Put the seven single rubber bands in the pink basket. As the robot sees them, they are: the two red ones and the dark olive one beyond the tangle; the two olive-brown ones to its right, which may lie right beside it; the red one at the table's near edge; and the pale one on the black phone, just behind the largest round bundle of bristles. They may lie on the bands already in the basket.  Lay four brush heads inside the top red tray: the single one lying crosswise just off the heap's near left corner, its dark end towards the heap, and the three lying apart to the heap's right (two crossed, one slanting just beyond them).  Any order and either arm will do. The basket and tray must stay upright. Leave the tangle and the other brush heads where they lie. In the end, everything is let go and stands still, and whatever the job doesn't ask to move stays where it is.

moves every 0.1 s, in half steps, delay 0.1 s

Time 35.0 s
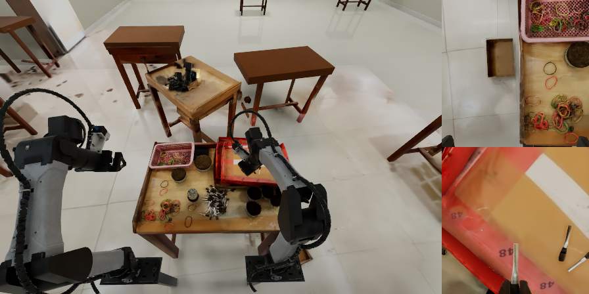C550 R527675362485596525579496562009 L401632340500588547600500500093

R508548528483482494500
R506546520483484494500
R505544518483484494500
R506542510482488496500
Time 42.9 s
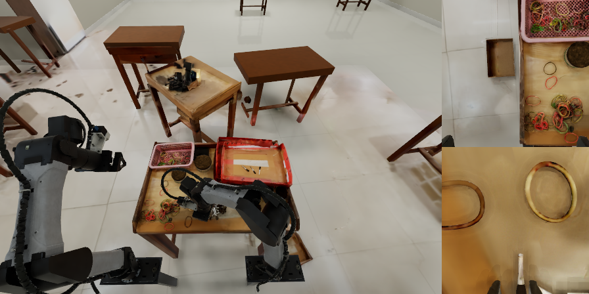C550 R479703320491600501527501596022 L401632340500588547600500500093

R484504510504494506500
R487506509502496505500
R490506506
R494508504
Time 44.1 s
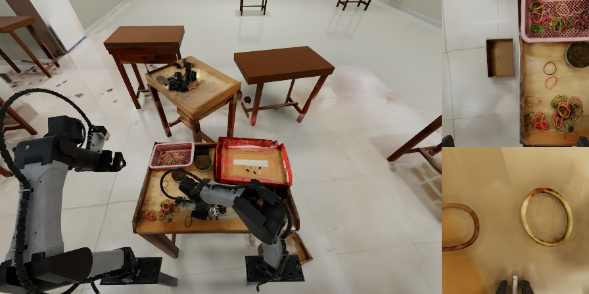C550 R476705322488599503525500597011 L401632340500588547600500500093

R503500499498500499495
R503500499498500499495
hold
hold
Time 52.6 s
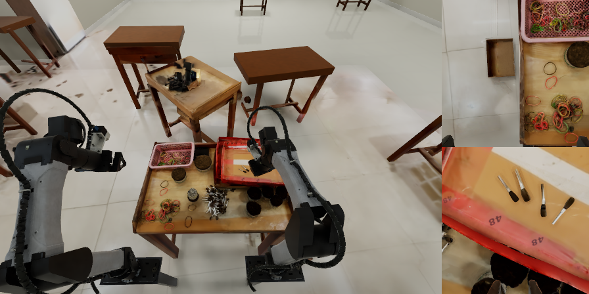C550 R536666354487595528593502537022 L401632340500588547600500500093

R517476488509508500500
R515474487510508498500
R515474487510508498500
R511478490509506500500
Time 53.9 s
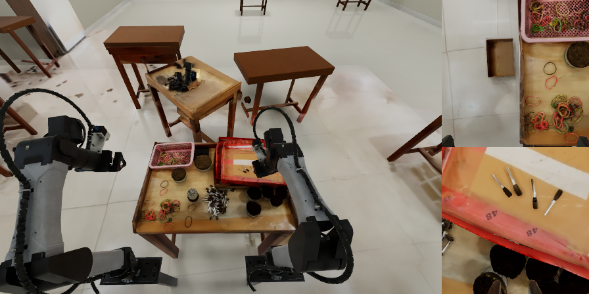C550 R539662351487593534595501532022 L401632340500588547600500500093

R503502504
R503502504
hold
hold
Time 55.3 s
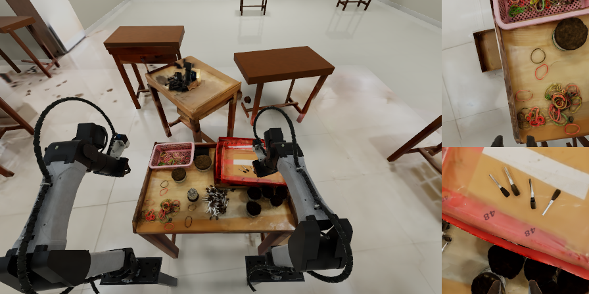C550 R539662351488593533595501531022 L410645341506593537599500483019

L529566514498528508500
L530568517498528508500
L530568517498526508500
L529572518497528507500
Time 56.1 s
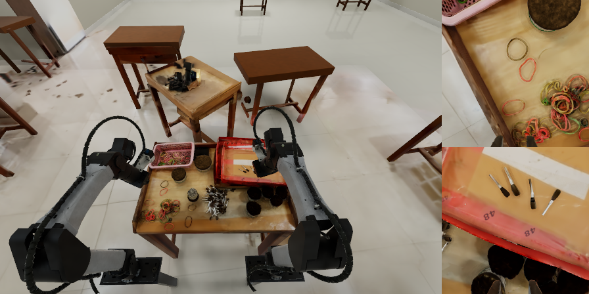C550 R539662351488593533595501532022 L419669343510596526591502458019

L528576516495528506500
L529580514492530507500
L527580513493530505500
L522570509495528506500
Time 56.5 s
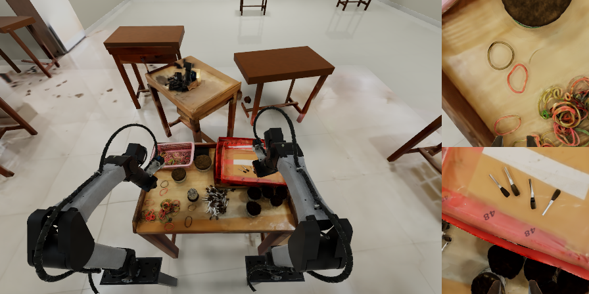C550 R539662351488593533595501532022 L424681345511597520584501445019

L519562507495528506500
L517550506495526506500
L515546505493526505500
L510540498493522505500
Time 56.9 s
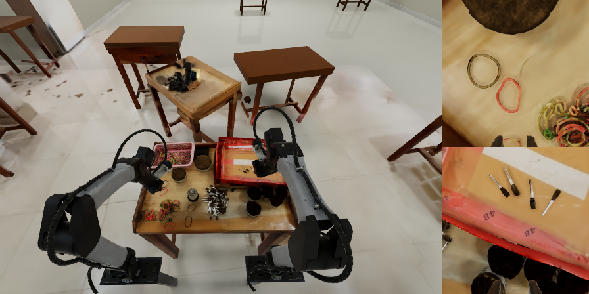C550 R539662351488593533595501532022 L427690346512598516576501435019

L507534495493520505500
L507528495494518504500
L508528493491518505500
L506530492489518504500
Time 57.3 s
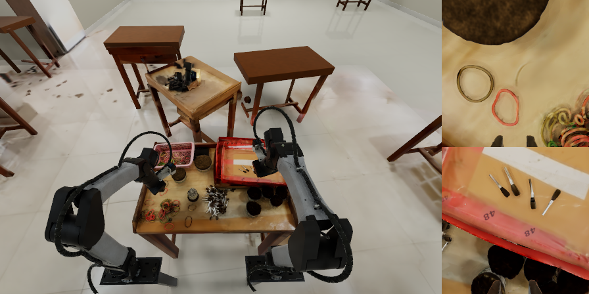C550 R539662351488593533595501532022 L428694347511598513571501429019

L506522492492514503500
L506518496494514504500
L508516497494516504500
L506514496494514504500
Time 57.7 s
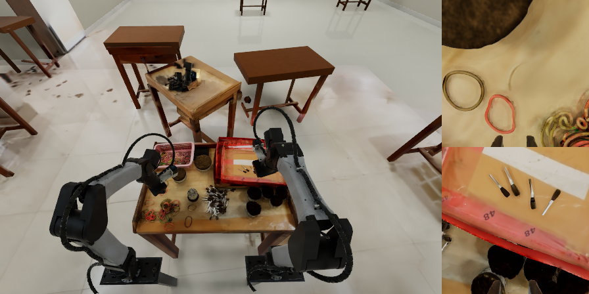C550 R539662351488593533595501532022 L429697347511599509566500425019

L503510499496510503500
L502502501499506502500
hold
hold
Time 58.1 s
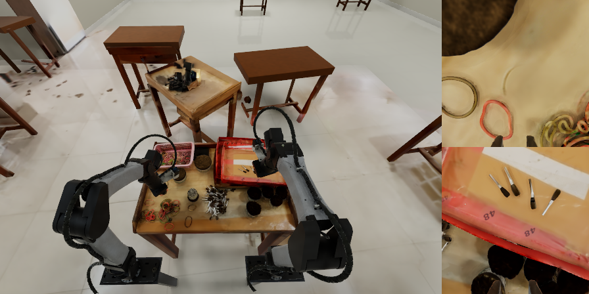C550 R539662351488593533595501532022 L429699346511599508564499423019

hold
hold
hold
hold
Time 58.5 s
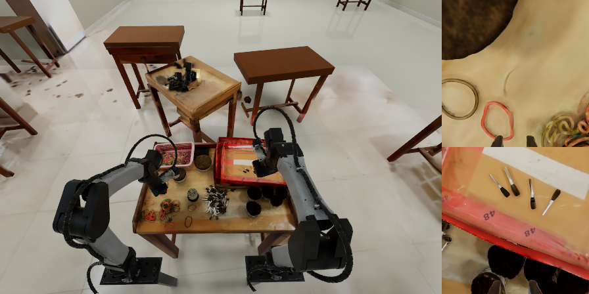C550 R539662351488593533595501532022 L430699347510599508563500422019

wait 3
L496510503498496499500
L493518505498494499500
L493526505498494499500
L493526505
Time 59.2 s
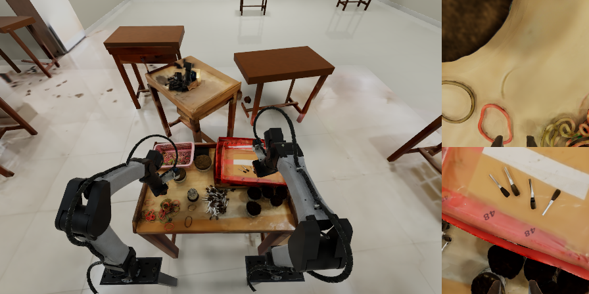C550 R539662351488593533595501532022 L430700346510599506562498422019

L495524506
L495524502
L495526497
L495526493
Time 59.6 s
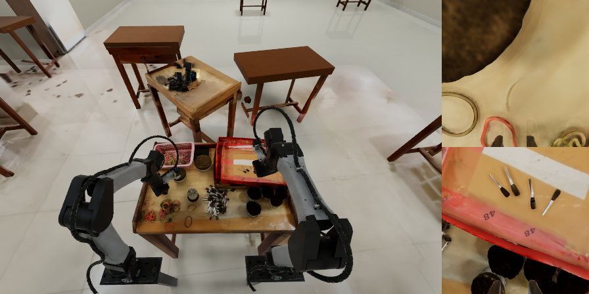C550 R539662351488593533595501532022 L430703348510599507562499422019

L495526493
L493524492
L493520492
L494518490
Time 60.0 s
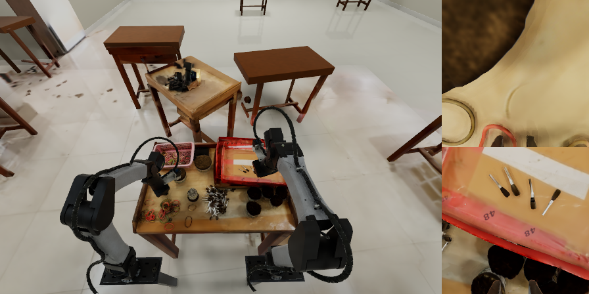C550 R539662351488593533595501532022 L430705348510599507562499422019

L493518492
L494518490
L494518490498496499495
L494518490498496499495
L494518490498496499493
L495518487496496498494
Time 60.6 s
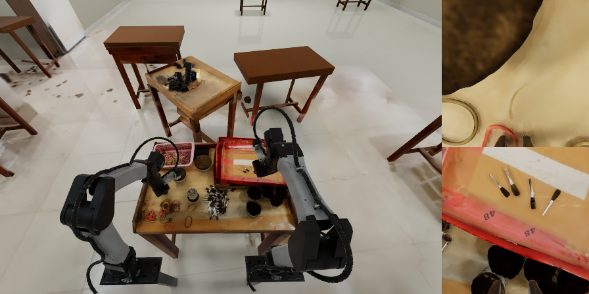C550 R539662351488593533595501532022 L430705349510599508563500422013

L498518486496496500495
L499518484496498500495
L496518485494498499495
L496518485494498499500
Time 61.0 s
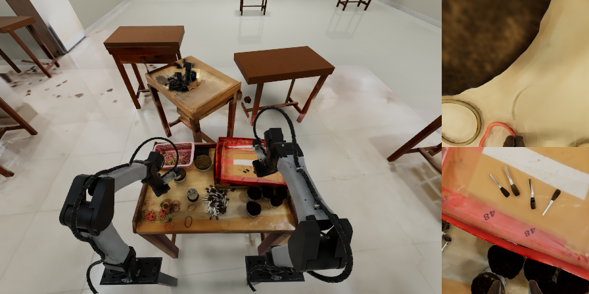C550 R539662351488593533595501532022 L430705349510599509563501422003

L497518483493498501500
L497518483493498501500
L497500483493498501506
L499482484493498501500
L497460483493498501500
L496436485
L497438492
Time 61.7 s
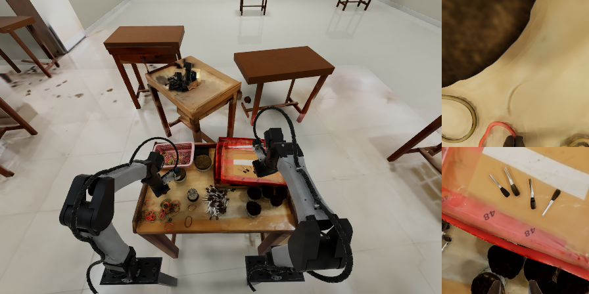C550 R539662351488593533595501532022 L429704347510599506563498422003

L499444502
L499462502
L499472502
L500472504505498498500
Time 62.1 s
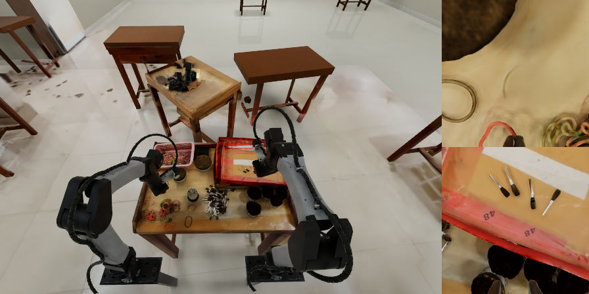C550 R539662351488593533595501532022 L429700346510599504563497422003

L500472509507498499500
L500474509507498499500
L500480509505498498500
L500492504
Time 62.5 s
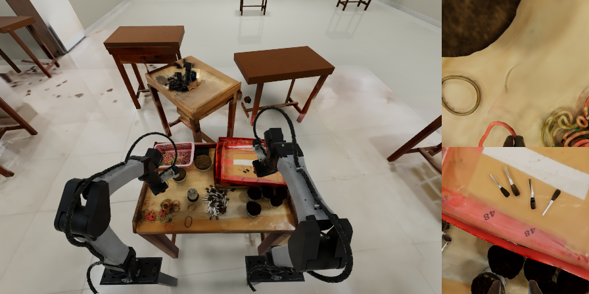C550 R539662351488593533595501532022 L429698347510599506563498422003

hold
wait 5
L500486513503496499500
L500470529504492500500
L500450555506488501500
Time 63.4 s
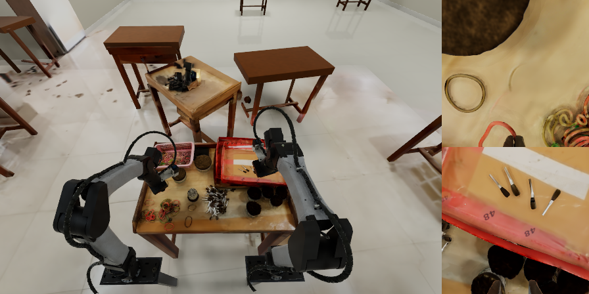C550 R539662351488593533595501532022 L429695348510599507564499423003

L499442575506486501500
L499454577504486502500
L494470568498486504500
L492482554494488504500
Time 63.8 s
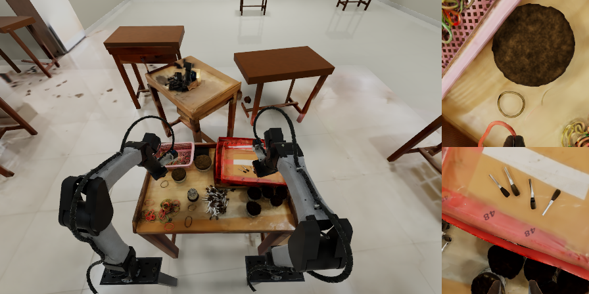C550 R539662351488593533595501532022 L430684362511598516569504428003

L491486560496488505500
L492490567496488505500
L493494565497488505500
L493508570497488505500
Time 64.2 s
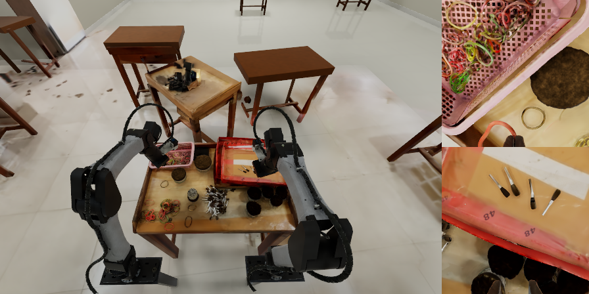C550 R539662351488593533595501532022 L430678374510598519573506432003

L493520570497486505500
L492528572497488505500
L492548567498486504500
L494562559498486504500
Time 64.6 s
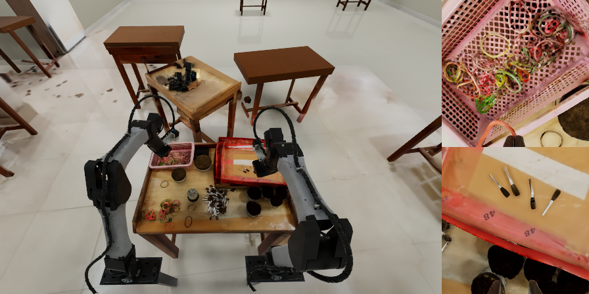C550 R539662351488593533595501532022 L430678385509597522576507436003

L494564548500488504500
L495564542503488504500
L495558538506488505500
L497552534509488504500
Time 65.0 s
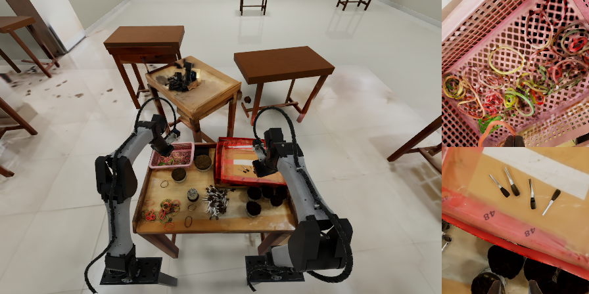C550 R539662351488593533595501532022 L430685392507597522580507441003

L497552525505492504500
L498558517502492505500
L499556515502494505500
L499556511500494504500
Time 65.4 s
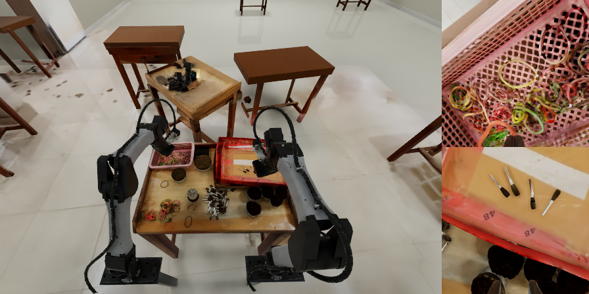C550 R539662351488593533595501532022 L429689396506596526583510445003

L497552510500494504500
L498548508500494504500
L499548506500494504500
L499550506500494504500
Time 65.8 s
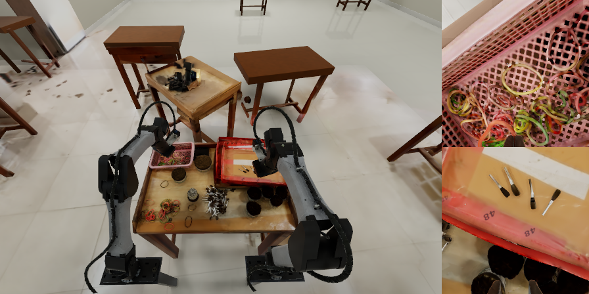C550 R539662351488593533595501532022 L429691397505596528585511448003

L498546504
L498540504498498504516
L499536502498498504516
L501532503498500504510
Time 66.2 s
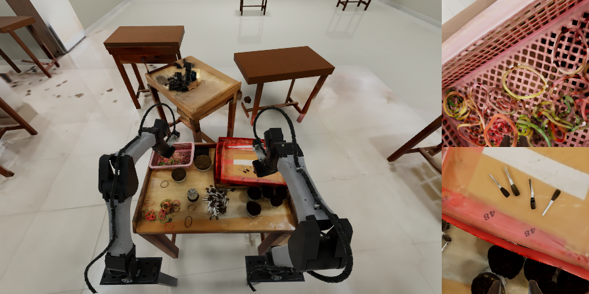C550 R539662351488593533595501532022 L429693397505596529586511450013

L500532500
L500532500
L498532499
L500522500
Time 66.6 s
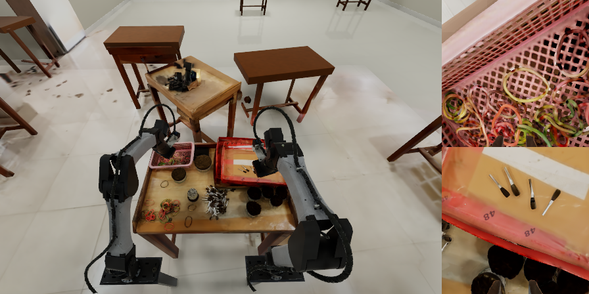C550 R539662351488593533595501532022 L429695398504596529586511450018

L501510498
hold
L504496502
L503496499
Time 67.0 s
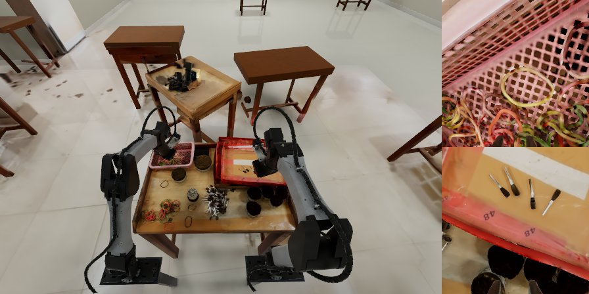C550 R539662351488593533595501532022 L428698397503596528586512450018

L503496499
L503496499
L500496500
L500494500
L500494500
L500496500
L500496500
L500496500
L501472494497510501500
L499450488495522502500
L498420468493536501500
L497396452493544501500
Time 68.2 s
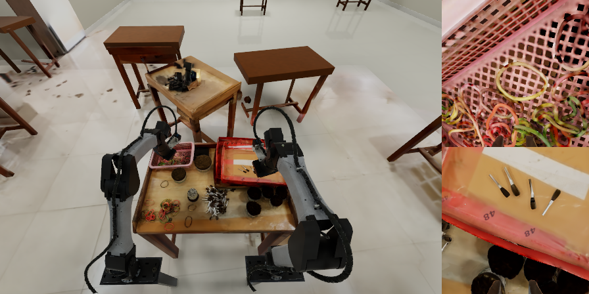C550 R539662351488593533595501532022 L428697396503597525584512447018

L497408423491546500500
L493416412494544499500
L490434404495540497500
L490470400492538498500
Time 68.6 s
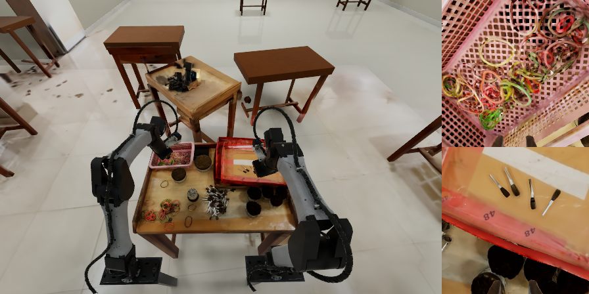C550 R539662351488593533595501532022 L429684386507598521569510428018

L491496403491538500500
L494512406492538498500
L496504443497528496500
L498510454500528496500
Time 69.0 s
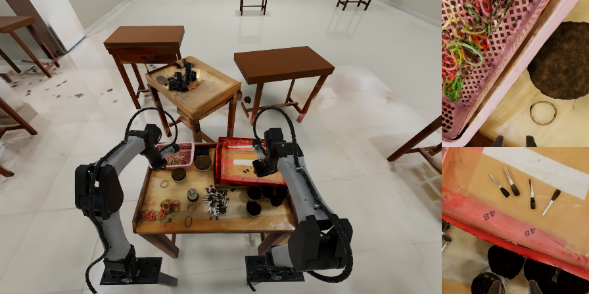C550 R539662351488593533595501532022 L427684371509599513557506418018

L497520456502532496500
L497530445497532496500
L499530455497536496500
L501524474500534496500
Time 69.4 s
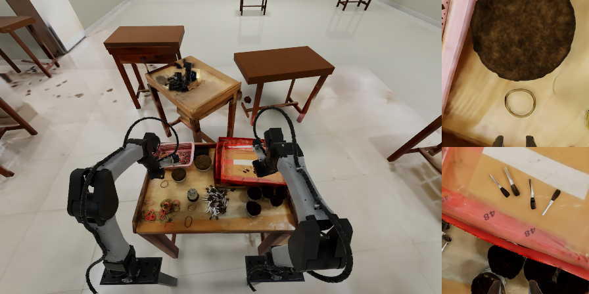C550 R539662351488593533595501532022 L427690361510599507543502410018

L502522481503532495500
L501516485503526495500
L501514489500524496500
L503508495500522496500
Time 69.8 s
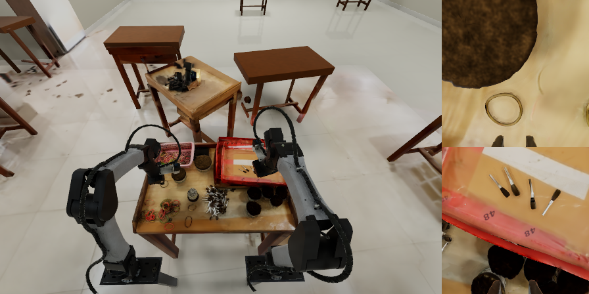C550 R539662351488593533595501532022 L427695357511599503529500404018

L503510495500520496500
L503514490496518494500
L502518487494514495500
L502520487494514495500
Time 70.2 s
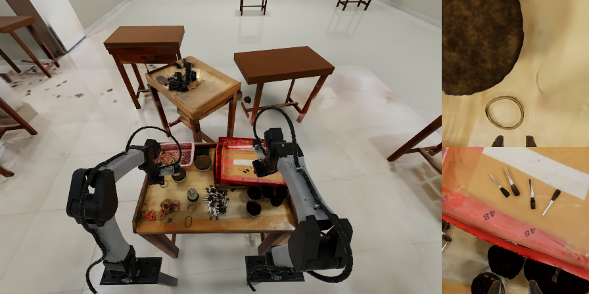C550 R539662351488593533595501532022 L427696357511599504519502402018

L502524487493516497500
L502524487491512496500
L502522487491508496500
L501516489491504496500
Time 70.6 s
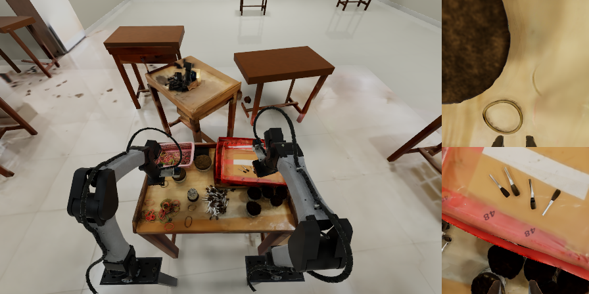C550 R539662351488593533595501532022 L427697357511599503513502401018

L503512490494502495500
L503512490494502495500
L503512490494500495500
L501510489493500497500
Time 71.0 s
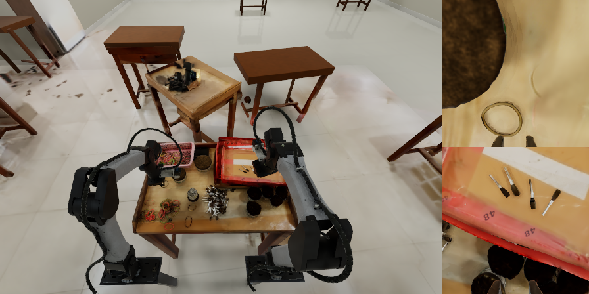C550 R539662351488593533595501532022 L427698357512599503512501401018

L500508491495500497500
L501504494
L500500496
L500500496
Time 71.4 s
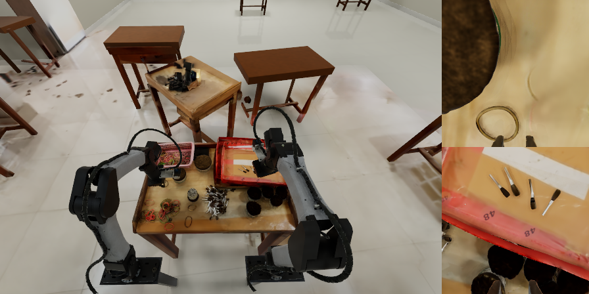C550 R539662351488593533595501532022 L427699356513599501511499401018

hold
hold
hold
hold
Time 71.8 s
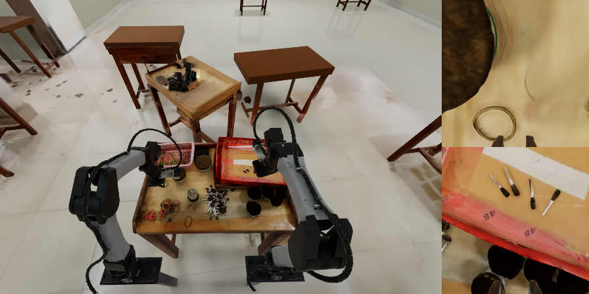C550 R539662351488593533595501532022 L427699356513599500511498401018

hold
L495508502
L492516503
L490522502
L494526504
L498522508
L499520511
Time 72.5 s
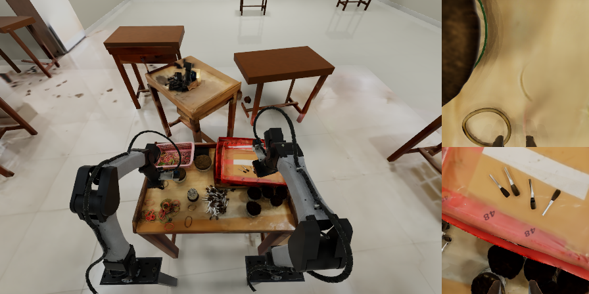C550 R539662351488593533595501532022 L426703354513599498512496401018

L501516512
L500516509
L500514509
L501518507
